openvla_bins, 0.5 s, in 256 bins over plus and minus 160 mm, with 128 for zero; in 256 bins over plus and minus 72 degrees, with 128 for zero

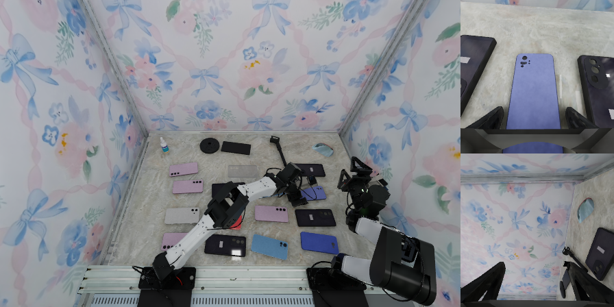R 475 51 822, 6 -78 62, 0 62 78, 91. L 340 189 966, 75 36 55, 9 77 -63, 90. Camera 885, 0 -63 -78

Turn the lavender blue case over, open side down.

128 128 128 128 128 128 254 126 97 90 127 128 128 254
